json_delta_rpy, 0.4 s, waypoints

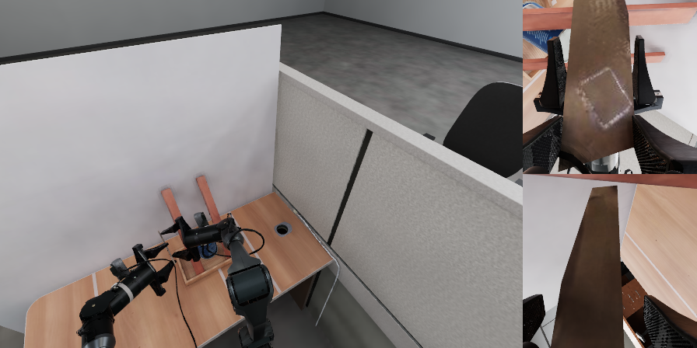R 359 -16 231, 46 81 -37, -57 -5 -82, 85. L 286 -1 285, 55 -77 -32, 56 7 82, 57. Camera -177 -71 973, 63 -36 -69, -49 -87 0

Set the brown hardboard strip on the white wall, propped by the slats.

{"right": {"position": {"x": 4.2, "y": -9.8, "z": -3.5}, "rotation": {"roll": -0.6, "pitch": -0.1, "yaw": 0.1}}, "left": {"position": {"x": -3.1, "y": -3.0, "z": 0.2}, "rotation": {"roll": -0.4, "pitch": 0.3, "yaw": -0.7}, "grip": 0.16}}
